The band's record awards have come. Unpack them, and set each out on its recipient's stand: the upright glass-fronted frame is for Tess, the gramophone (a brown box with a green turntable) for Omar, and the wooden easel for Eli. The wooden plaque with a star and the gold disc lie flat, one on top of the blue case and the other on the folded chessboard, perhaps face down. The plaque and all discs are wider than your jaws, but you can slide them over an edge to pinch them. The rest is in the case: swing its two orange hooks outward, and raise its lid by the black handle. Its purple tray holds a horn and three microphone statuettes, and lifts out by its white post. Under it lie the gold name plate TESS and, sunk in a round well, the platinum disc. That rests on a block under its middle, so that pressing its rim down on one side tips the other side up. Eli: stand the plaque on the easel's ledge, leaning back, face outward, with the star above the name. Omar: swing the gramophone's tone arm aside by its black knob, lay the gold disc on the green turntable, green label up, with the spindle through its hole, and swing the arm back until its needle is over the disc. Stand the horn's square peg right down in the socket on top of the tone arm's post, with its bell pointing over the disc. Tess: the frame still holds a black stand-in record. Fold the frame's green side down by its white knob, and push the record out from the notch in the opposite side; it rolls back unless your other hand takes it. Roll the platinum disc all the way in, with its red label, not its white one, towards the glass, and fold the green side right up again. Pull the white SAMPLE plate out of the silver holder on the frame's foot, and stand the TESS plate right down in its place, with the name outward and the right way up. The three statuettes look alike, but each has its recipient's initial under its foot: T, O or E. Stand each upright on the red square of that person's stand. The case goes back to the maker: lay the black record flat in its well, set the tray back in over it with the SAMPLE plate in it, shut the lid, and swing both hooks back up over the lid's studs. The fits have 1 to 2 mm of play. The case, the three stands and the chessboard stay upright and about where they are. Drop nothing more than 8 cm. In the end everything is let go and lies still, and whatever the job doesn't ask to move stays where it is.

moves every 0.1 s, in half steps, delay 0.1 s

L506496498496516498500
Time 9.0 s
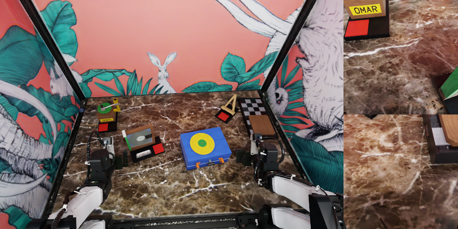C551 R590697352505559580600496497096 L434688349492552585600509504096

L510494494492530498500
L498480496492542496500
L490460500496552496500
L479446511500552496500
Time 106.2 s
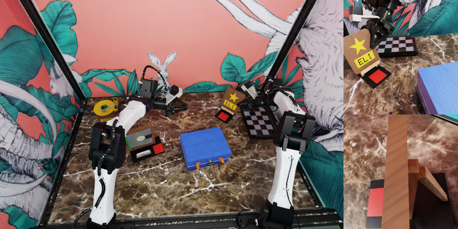C551 R591685415431559542564524573008 L518655387597522502499511401019

R500504500
R500504500
R500504500
R502504498
R502504500
R502504500500500500514 L504496490500482502500
R502504500500500500514 L509492480500464504500
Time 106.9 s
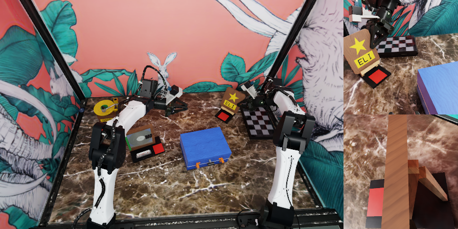C551 R591686415431560541564523573009 L518656388597522503500511401019

R521484485500500500511 L512492453494454506507
R537458472500498504500 L519460443498450506507
R531452473 L520438461508462500505
R537444486510500502500 L512444458504458502500
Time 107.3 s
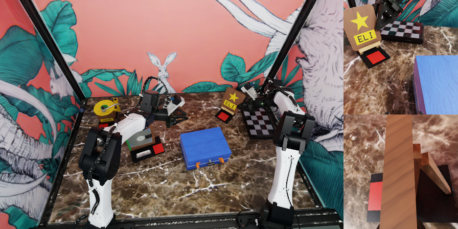C551 R593687413432562539564525572020 L518662379593531518518502402025

R532448495514500501500 L506470450496454504500
R505450482514500499500 L501490430488446507500
R485450467514502495500 L512482422490442506500
R473444443512504493505 L509478424490442508500
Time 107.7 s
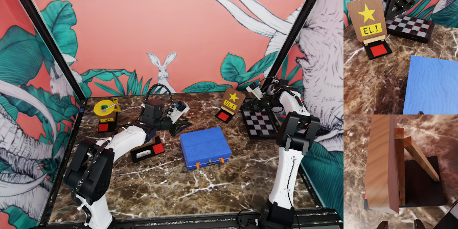C551 R597686410433563539565525571020 L520662368586537535538500407026

R473422441517506489505 L497484432488440507500
R483416471520504491500 L484488463492452506500
R479420471520504491500 L476504461488450507500
R476436459514506493500 L474516451485446511500
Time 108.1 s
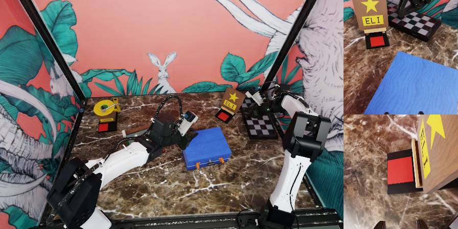C551 R594683400436565541568522570025 L524659356576542550556498417026

R469448431506508494500 L479520427483442513500
R467438428508508492500 L486512415485442511500
R469430435514508491500 L481510429487438511500
R471434435514510491500 L477518441487436513500
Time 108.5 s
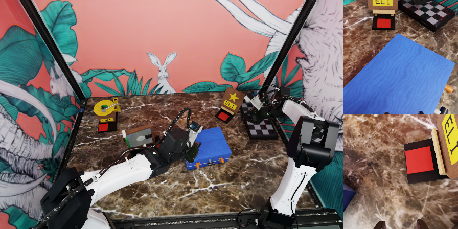C551 R590680389440569541570521568025 L526662343561551560572496431026

R471440433512510493500 L474524445487436513500
R471446431508510492500 L480518449490436510500
R469448431508510492500 L484534457490438510500
R469452429508510492500 L482548463489438512500
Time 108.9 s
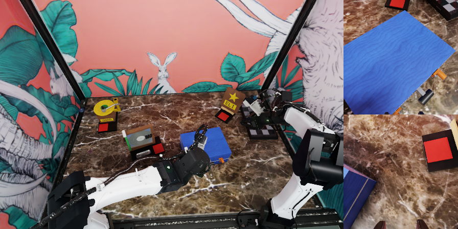C551 R585675377445571543573517566025 L529666331542560568587496450026

R467456424508510492500 L485562475489442512500
R465458424508510494500 L489564481491444512500
R467462422506510494500 L484566493492456510500
R468468420504512492500 L480564503492468510500
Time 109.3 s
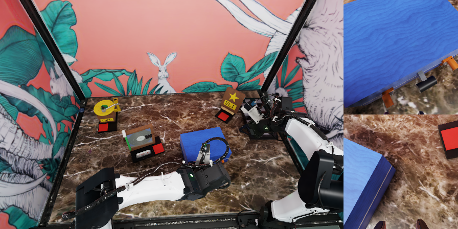C551 R579671364450574545576513564025 L532677326521568570596499472026

R470476419502516492500 L468542505496480508500
R472482415500518490500 L468516503500488506500
R470490417502520490500 L472498503502492504500
R470494421504520490500 L474496501504494506500
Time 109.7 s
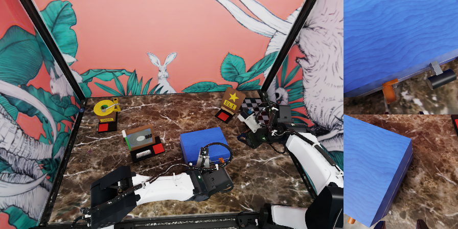C551 R574669352456577547579508561025 L531685326513571569598500480026

R465506434508520492500 L474496501504496506500
R462516448512522493500 L476496501504496506500
R464532462512520497500 L476496501504496506500
R469534477512518499500 L476496501504496506500
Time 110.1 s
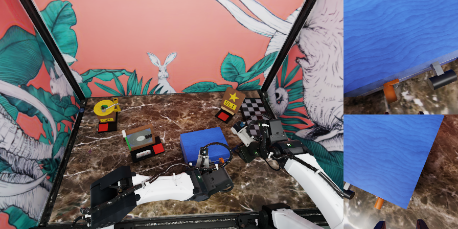C551 R566672339463580548580502559025 L530685326513571569598500481026

R484518497514518503500 L478496501504496506500
R484508503514516503500 L484492501
R484502505516512505500 L490488502
R480504499514508505500 L496488502
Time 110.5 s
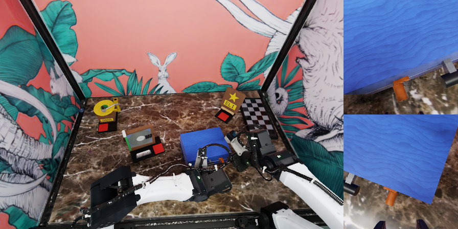C551 R562680334468582548583499556025 L528686326510571569598504482026

R484504499514508507500 L500492502
R488498503514508507500
R492494506512506509500
R494494510512506509500
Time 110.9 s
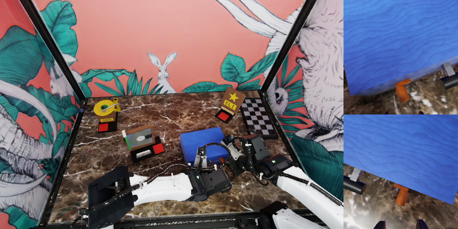C551 R560683332470582548583498556025 L528684326510570570598503483026

R496496508510504508500
R496500506508502506500
R494502506508502506500
R494498506508502506500
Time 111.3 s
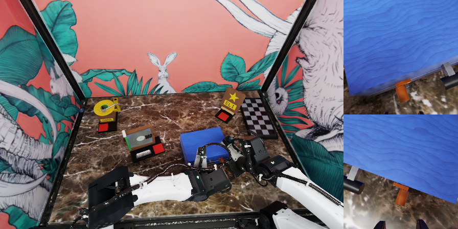C551 R560685332470583548583498555025 L528684326510570570598503483026

R494496508510502506500
R494490508510502506500
R494488508510502508500
R494488508510502508500
